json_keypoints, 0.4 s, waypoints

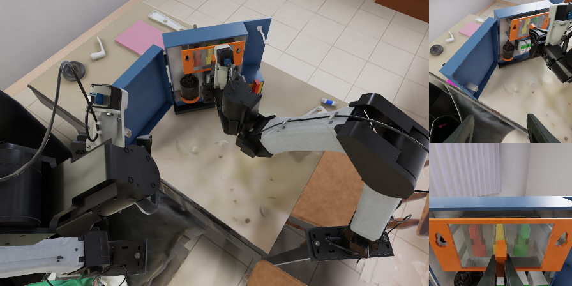R 419 11 208, 98 18 1, 18 -98 0, 10. L 161 175 303, 81 -15 -57, -17 -98 1, 60. Camera -60 53 693, 46 -5 -88, -6 -100 2
{"right": {"points": [300.8, -10.0, 207.4, 416.2, 26.0, 208.1, 421.5, -3.4, 208.1]}, "left": {"points": [64.0, 192.4, 371.1, 154.1, 135.4, 302.9, 167.9, 214.1, 302.3]}}

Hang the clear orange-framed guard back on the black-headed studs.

{"right": {"points": [309.2, -8.1, 207.6, 425.4, 23.3, 208.2, 429.1, 3.7, 208.2]}, "left": {"points": [64.0, 192.4, 370.9, 154.1, 135.6, 302.8, 167.9, 214.0, 302.2]}}
